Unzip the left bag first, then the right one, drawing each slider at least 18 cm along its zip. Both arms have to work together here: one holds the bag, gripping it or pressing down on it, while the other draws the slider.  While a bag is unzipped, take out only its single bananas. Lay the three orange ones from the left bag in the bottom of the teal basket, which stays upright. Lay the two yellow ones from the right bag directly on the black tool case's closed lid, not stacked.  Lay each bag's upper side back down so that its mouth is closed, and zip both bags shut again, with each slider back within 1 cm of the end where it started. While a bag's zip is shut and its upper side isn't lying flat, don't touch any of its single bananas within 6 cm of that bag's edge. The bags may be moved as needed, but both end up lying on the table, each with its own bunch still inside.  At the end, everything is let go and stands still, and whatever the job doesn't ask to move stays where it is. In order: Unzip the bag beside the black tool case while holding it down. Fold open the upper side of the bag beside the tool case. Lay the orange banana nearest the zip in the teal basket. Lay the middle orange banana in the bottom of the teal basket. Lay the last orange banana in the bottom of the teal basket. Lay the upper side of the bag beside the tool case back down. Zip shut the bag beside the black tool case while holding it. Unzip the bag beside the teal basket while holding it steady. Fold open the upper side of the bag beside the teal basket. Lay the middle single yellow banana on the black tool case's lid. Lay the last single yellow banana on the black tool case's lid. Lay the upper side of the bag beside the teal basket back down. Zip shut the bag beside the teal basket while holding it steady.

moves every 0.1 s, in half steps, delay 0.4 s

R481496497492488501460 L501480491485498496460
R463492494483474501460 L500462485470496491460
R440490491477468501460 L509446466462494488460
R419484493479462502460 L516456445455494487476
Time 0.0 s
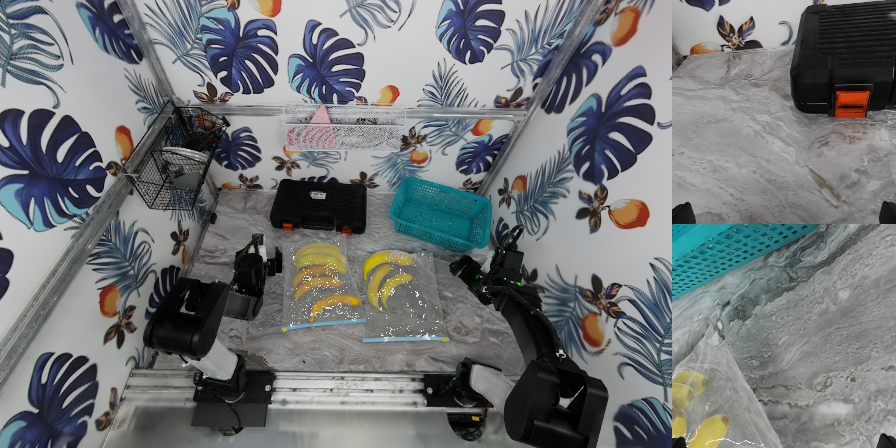C551 R600690356497578563573545448093 L442694382492533594599511505092

R411490486479466502460 L520514415445494489485
R412496481479470502474 L520550400440494493500
R414496482481474502491 L520560398446492495500
R418494485481478502500 L518546403455490497500
R423492487483480501500 L516532410466488497500
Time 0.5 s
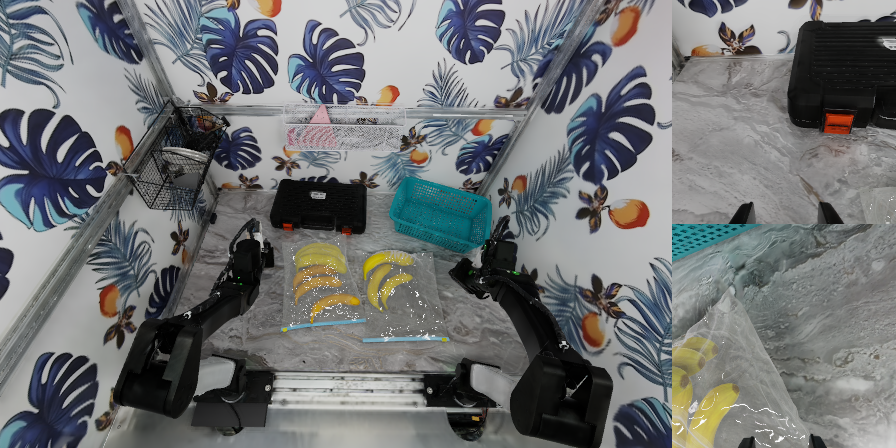C551 R591689355488584553579541455018 L444681379493541591600505505032

R424492489483482501500 L514524416472486497500
R424494491485484500500 L511522419475486498500
R423494492485484500500 L509524420478486499500
R423496494485484500500 L508526421478486499500
R423494498485484500500 L506528421478486500500
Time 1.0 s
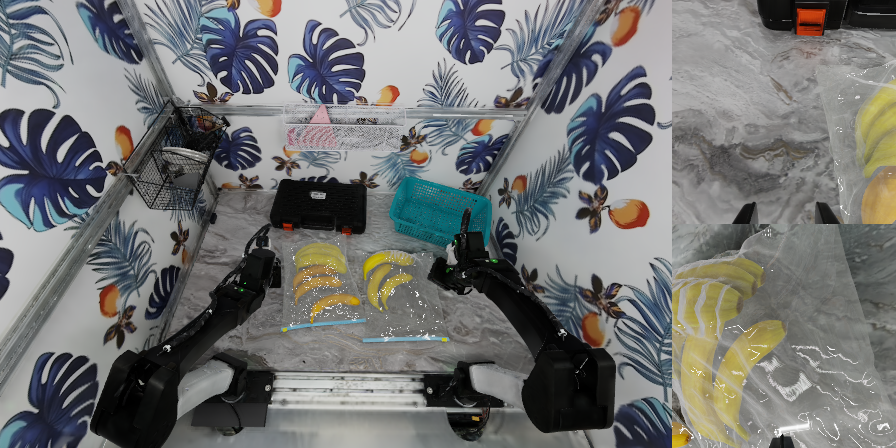C551 R572689352476589539587538468000 L452690361496566575600503502030

R424496500485482500500 L502534419478484500500
R421498499485482500500 L501536417477484501500
R419500500484480503500 L497536416477484501500
R419502498484480503500 L493538418477482503500
R418504500484480504500 L491540417476482504500
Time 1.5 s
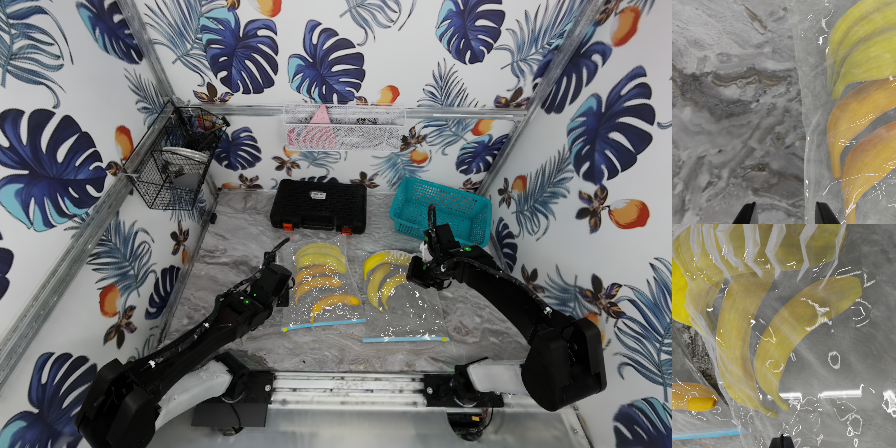C551 R556689351470592526591536477000 L458695346498576565600500502030

R414504497484478504500 L491542417474484505500
R415506499483478505500 L486550426467482503500
R415508499483478505500 L484554431460484504500
R442506496486484504500 L483542449467486503500
R449506493486484504500 L485526465477490503500
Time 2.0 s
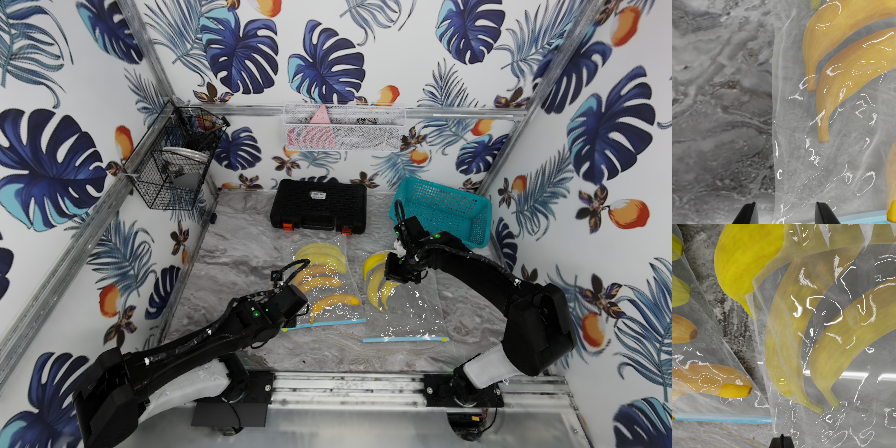C551 R540691352467594513593534487000 L464701331500584554600498504030

R456506493488482503500 L486514478488494503500
R451506497488480503500 L487510484492496506500
R459508491490482502500 L484508487494496507500
R469510489488482503500 L484508487494496507500
R476508489488482503500 L485506491496498506500
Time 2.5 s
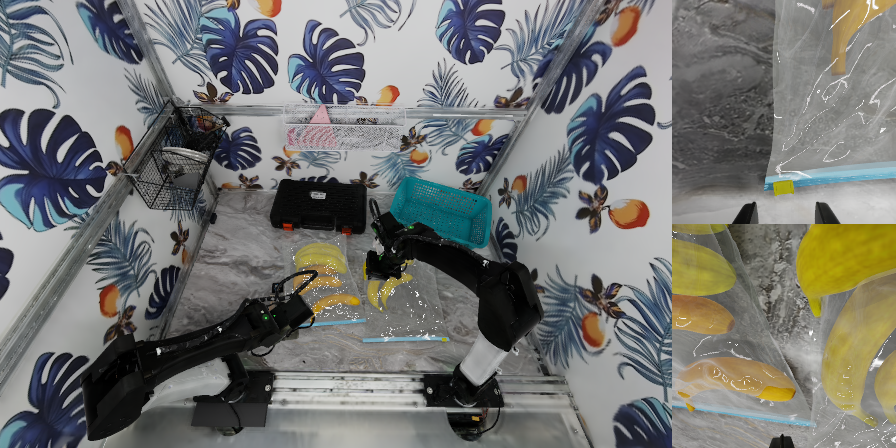C551 R527693354465594503593535494000 L465707323498592539600498510030

R477508492491482504500 L491504493
R476510491491482504500 L494502496
R477510488490482502500
R476508491490482502500
R478508490490482502500
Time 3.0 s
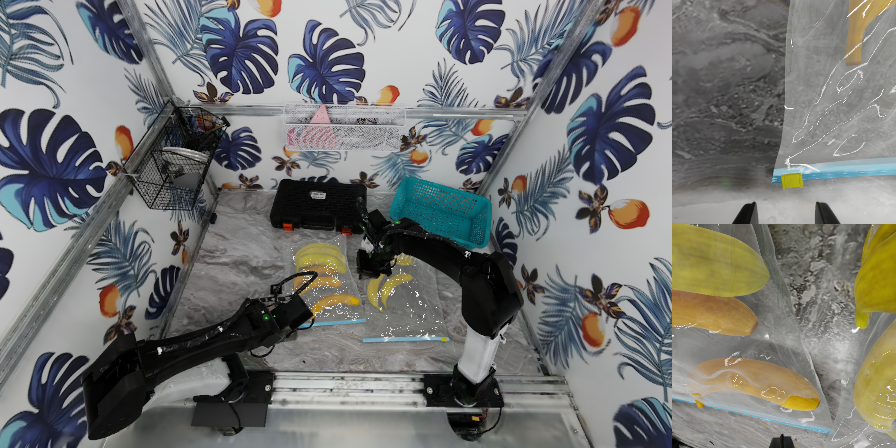C551 R521696355464593495593536500000 L463708321496593537599500512030

R486504487493486503500
R490502487493488503500
R492498486494490502500
R493498488494492502500
R493498490496494502500
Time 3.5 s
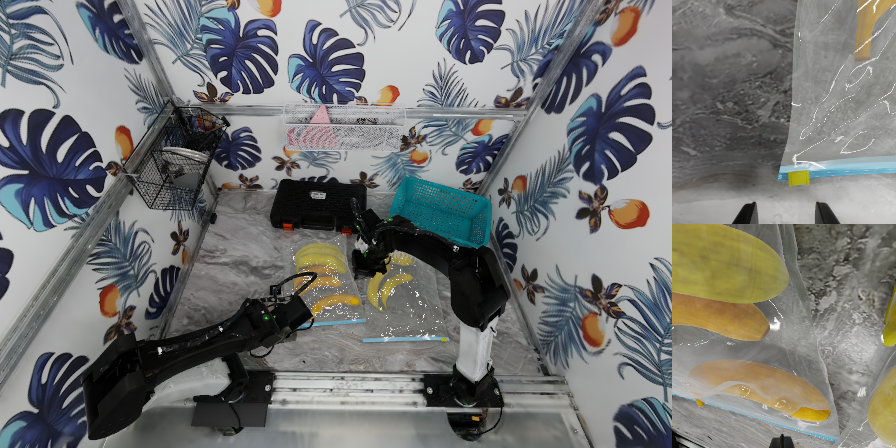C551 R517698355463592489593537505000 L463708321495593536599501512030

R493498490496494502500
R494500492496494500500
R495500493
R498502496
hold
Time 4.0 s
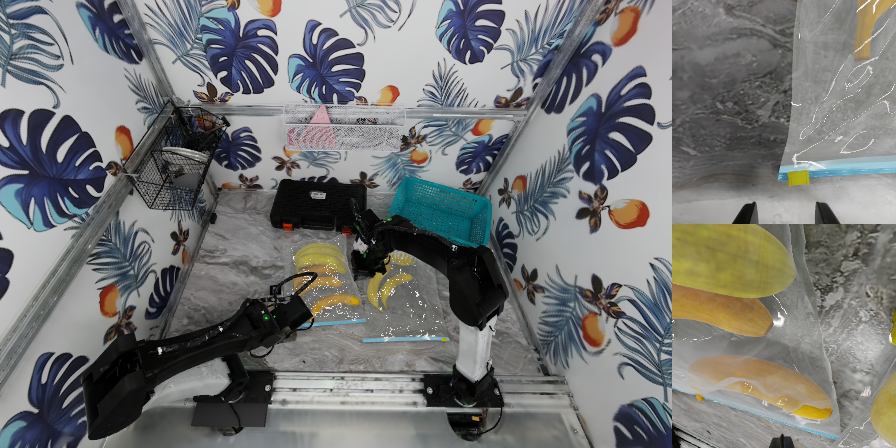C551 R517698354463592487592538507000 L463708321495593536599501512030

hold
hold
hold
R502504499 L506504498
R504510498 L508510494
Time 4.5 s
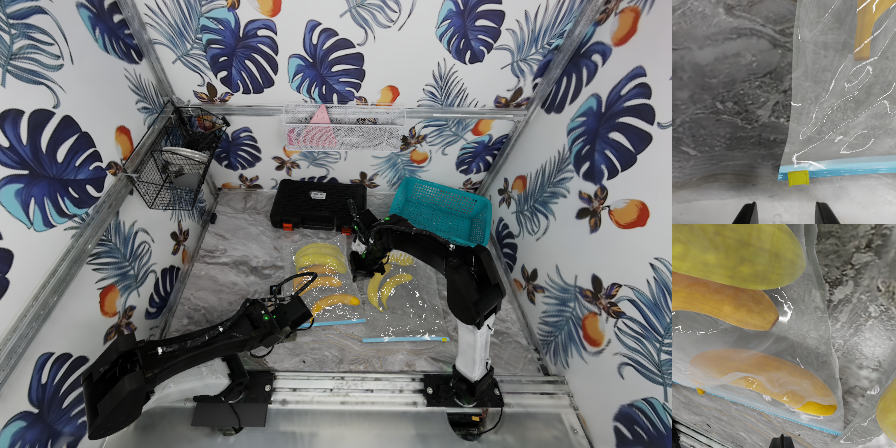C551 R516698354463592485592538509000 L463708321495593536599501512030

R505514496 L513514490
R507520495 L514514492
R508522494 L512508497503496497500
R507520497 L508502503503494497500
R506518498 L502518506503494497500
R506516499 L502532506503496497500
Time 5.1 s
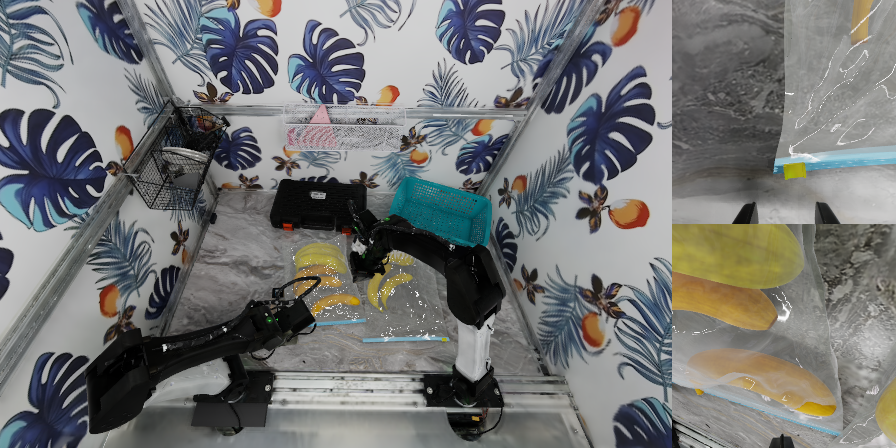C551 R517699353464592484592538509000 L464710319494593535600502510030

R505510502 L502532506
R505508502 L508528508505498496500
R505508502505502502500 L513522510506498493500
R507508501 L510516509504498494500
R507508501 L508508509505496496500
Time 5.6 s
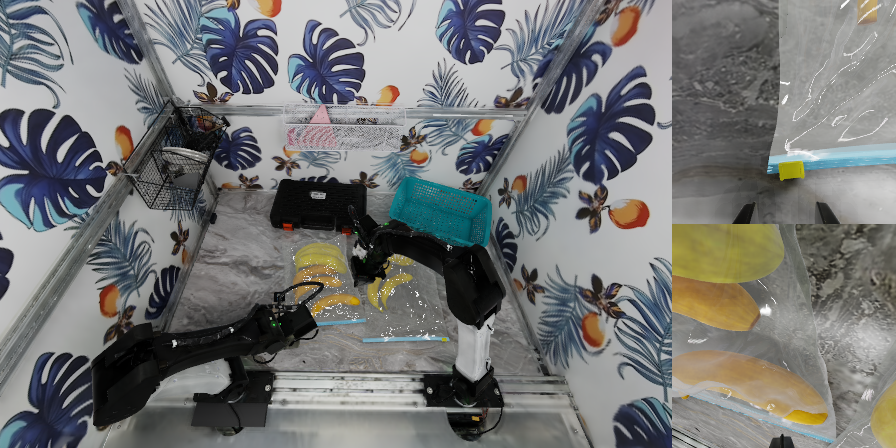C551 R518703352464592483592537508000 L464714317493594535599503510030

R506506504505502502500 L511500511505498496500
R506508504505502502500 L508498508
R506512504 L505498507
R506510504505502502500 L503498507
R507514506505502502500 L502498506503498497491
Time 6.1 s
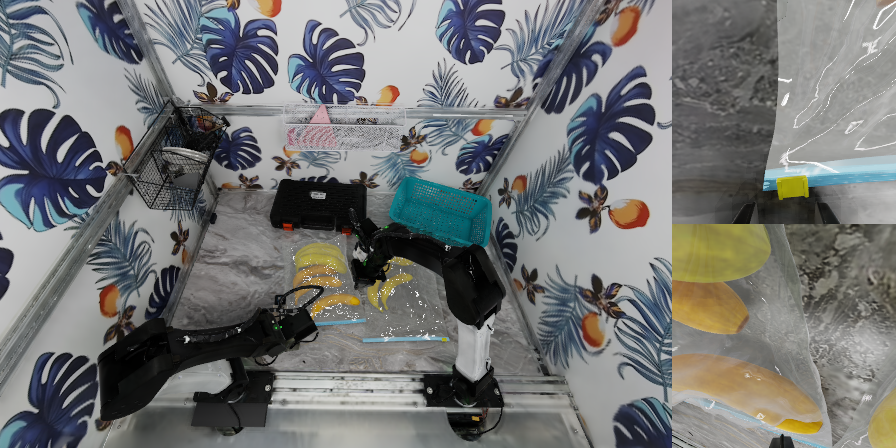C551 R518705351465592483592537509000 L464718318494593535599502511030

R507520506 L502498504501498497491
R508520508 L501498502502498499495
R508518508 L500500500500500500478
R510518509506502498500 L500500500500500500478
R509518507506502498500 L500500500500500500489
